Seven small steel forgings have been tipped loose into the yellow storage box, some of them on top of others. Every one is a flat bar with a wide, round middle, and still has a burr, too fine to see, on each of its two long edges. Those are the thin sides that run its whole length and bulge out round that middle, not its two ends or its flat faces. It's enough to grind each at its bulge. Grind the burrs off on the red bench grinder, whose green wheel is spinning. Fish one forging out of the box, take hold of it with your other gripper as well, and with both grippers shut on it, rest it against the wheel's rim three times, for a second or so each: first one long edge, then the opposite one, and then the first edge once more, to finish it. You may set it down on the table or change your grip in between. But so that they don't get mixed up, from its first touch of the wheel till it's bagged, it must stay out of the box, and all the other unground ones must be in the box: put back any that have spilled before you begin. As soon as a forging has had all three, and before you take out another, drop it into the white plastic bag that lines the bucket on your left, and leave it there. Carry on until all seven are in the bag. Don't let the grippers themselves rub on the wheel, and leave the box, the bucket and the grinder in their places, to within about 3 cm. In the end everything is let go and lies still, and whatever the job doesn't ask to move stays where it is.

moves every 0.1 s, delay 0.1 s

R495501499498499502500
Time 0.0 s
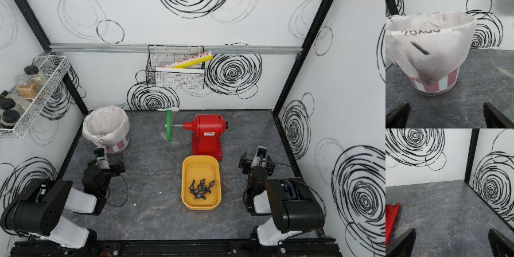C550 R572689374531510595595498469091 L410693375494522597600500506091

R491501498496497503500
R480502495490494507460
R470505494486491511460
R462510492480490513460
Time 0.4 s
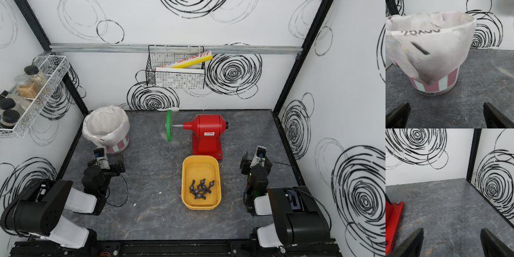C550 R570688373529513595596499471072 L410693375494522597600500506091

R460519491474490514470
R459526487469491513480
R460528484467492513494
R460527481466493512500
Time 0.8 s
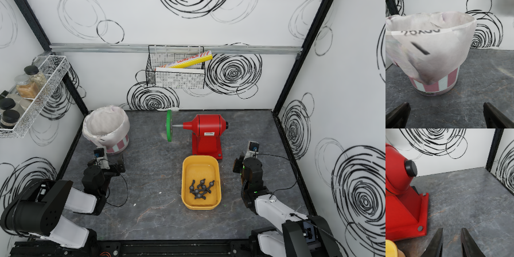C550 R557685373514528595598509483023 L410693375494522597600500506091

R461524480467494511500
R461520479467496510500
R461519478467497508500
R461519477466498507500
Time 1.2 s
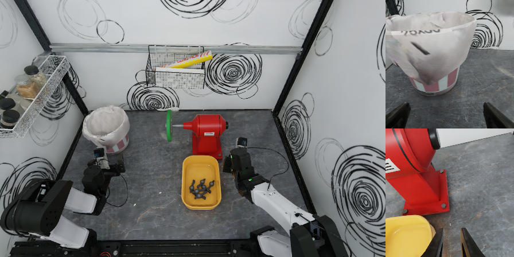C550 R541689370500557582598517488023 L410693375494522597600500506091

R462517476467499505500
R462516475467501503500
R462515475467502502500
R463516474467503499500
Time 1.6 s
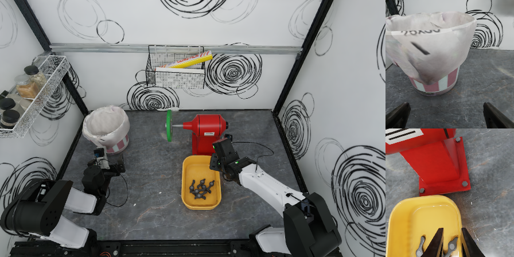C550 R528691367494576565597519487023 L410693375494522597600500506091

R464516473467504497500
R479513476476504497500
R481512476477505495500
R483511477478505494500
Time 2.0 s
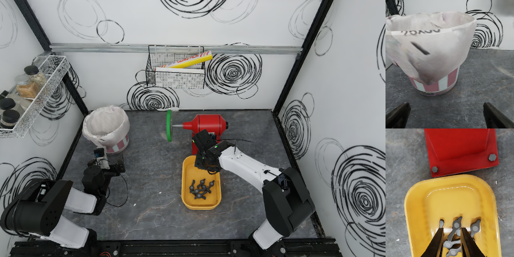C550 R514696364493591540597515482023 L410693375494522597600500506091

R479510481480504494500
R483511481482504494500
R490511481484504493500
R493509483486504493500
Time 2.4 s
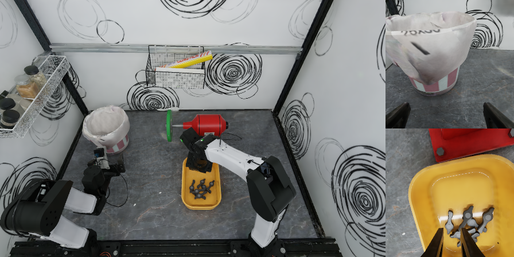C550 R506699361497597525597509477023 L410693375494522597600500506091

R494508485488503493500
R496506486489502494500
R499504488491502495500
R502505489493502496500
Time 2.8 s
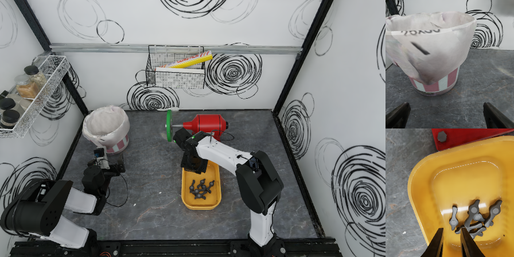C550 R502701360501598518597504475023 L410693375494522597600500506091

R503507489494501496500
R501509490494501496500
R501510491494500496500
R501508491495500496500
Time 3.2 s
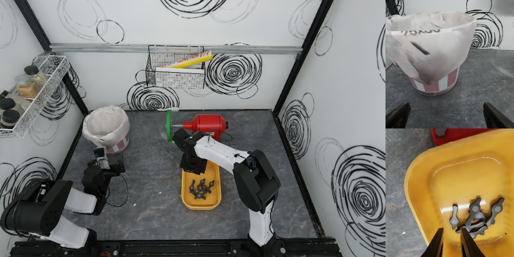C550 R501703359502599514596502474023 L410693375494522597600500506091

R502504493496500497500
R502502493497500497500
R502502494497500497500
R502502494497500497500
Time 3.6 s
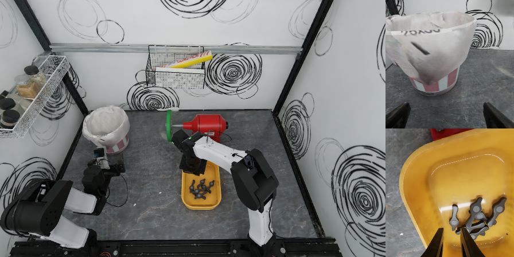C550 R501704359503599513596501474023 L410693375494522597600500506091

R503502494497500497500
R503501494497500497500
R503500496498500498500
R502500497
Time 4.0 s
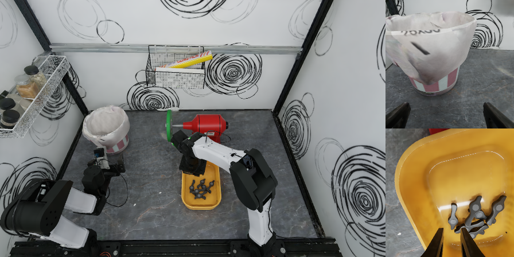C550 R501705358504599511597499474023 L410693375494522597600500506091

R502500499
hold
hold
hold
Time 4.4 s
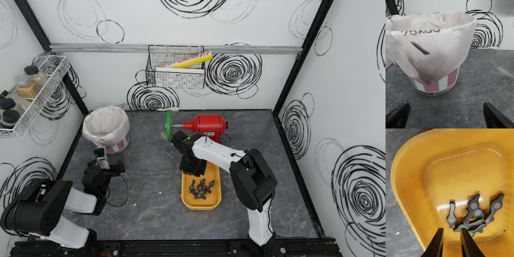C550 R502705357505599510596498474023 L410694375494522597600500506091

hold
hold
hold
hold
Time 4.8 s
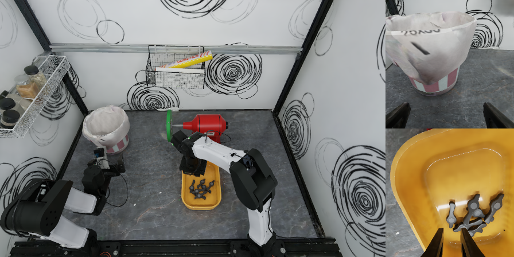C550 R502705357505599510596498474023 L410694375494522597600500506091

hold
hold
hold
hold
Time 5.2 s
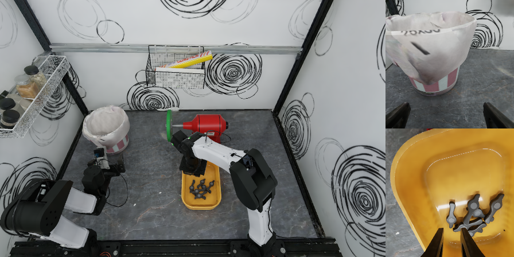C550 R502705357505599510596498474023 L410694375494522597600500506091

hold
hold
hold
hold
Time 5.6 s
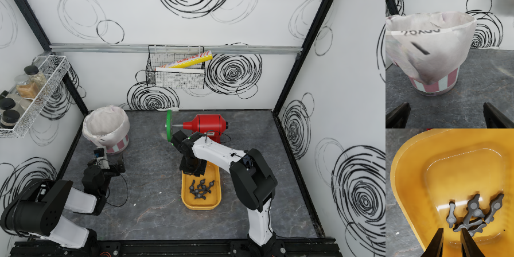C550 R502705357505599510596498474023 L410694375494522597600500506091

hold
hold
hold
hold
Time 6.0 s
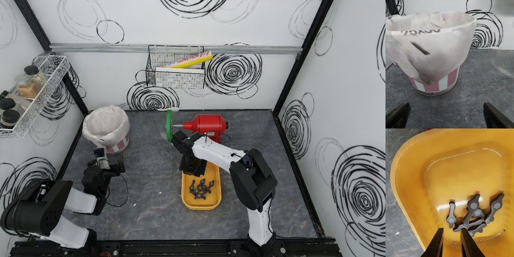C550 R502705357505599510596498474023 L410694375494522597600500506091

hold
hold
hold
hold
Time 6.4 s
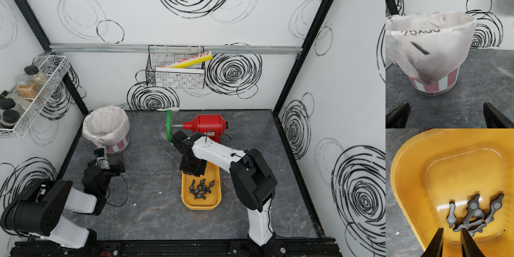C550 R502705357505599510596498474023 L410694375494522597600500506091

hold
hold
hold
R502501498498503500500
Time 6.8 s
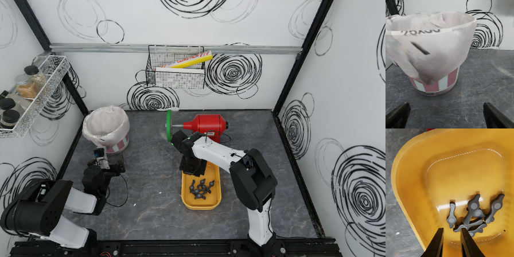C550 R502705357505599510596498474023 L410694375494522597600500506091

R504501496497506500500
R508502492493512501500
R511503489490515501500
R512503488489515501500
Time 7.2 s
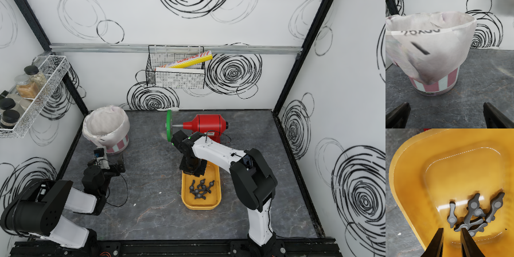C550 R502705357505599510596498471023 L410694375494522597600500506091

R511503486489514501500
R509504485489513500500
R509504485489513500500
R510505485489512500500
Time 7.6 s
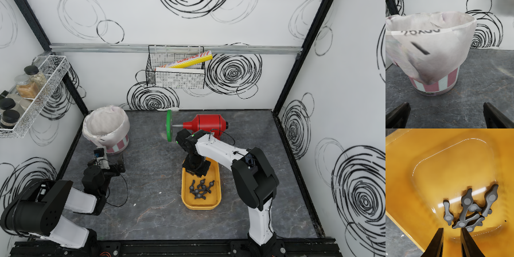C550 R505705356503600503591498458023 L410694375494522597600500506091

R510505485489512500500
R510505485489511500500
R508505485490508499500
R506505487492505499500
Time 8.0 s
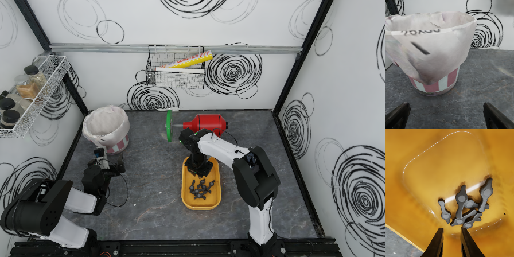C550 R507705355502600497586497449023 L410694375494522597600500506091

R505505488493503499500
R505505489494502498500
R505505489494502498500
R505505489494502498500
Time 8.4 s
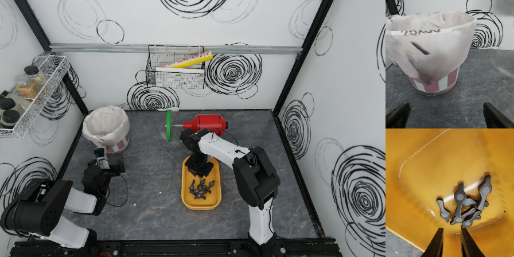C550 R507705354501600495584496446023 L410694375494522597600500506091

R504504491495502499500
R503502494496501499500
R502501497
hold
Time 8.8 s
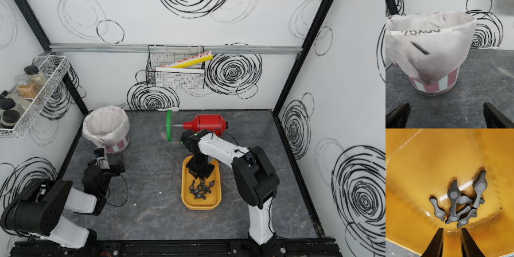C550 R509707352502599490583492445023 L410694375494522597600500506091

hold
hold
hold
hold
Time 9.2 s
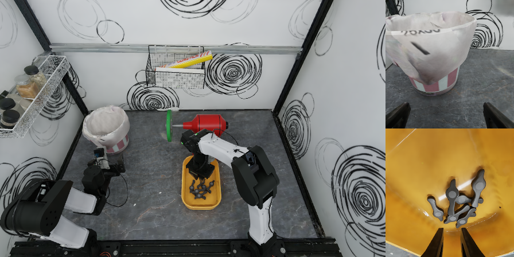C550 R509707351503599489583492445023 L410694375494522597600500506091

hold
hold
hold
hold
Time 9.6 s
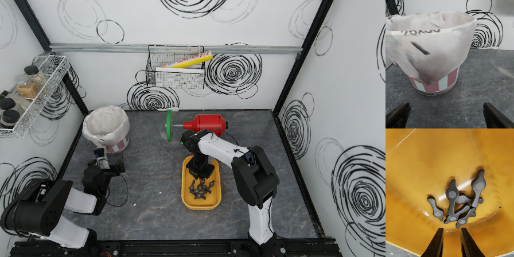C550 R509707351503599489583492445023 L410694375494522597600500506091

hold
hold
hold
hold
